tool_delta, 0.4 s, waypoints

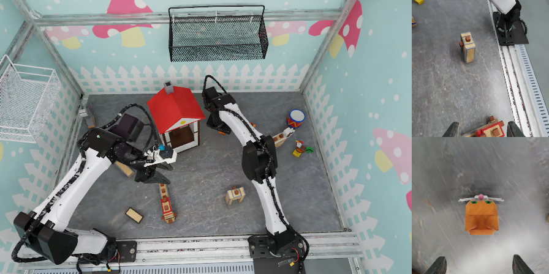R 82 919 590, 11 97 23, 92 -1 -40, 62. L -107 723 289, 74 65 -17, -9 -15 -98, 43. Camera 986, 1 86 51, 100 -2 0

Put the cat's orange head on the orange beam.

R507506543498501503501 L500500500500500500499
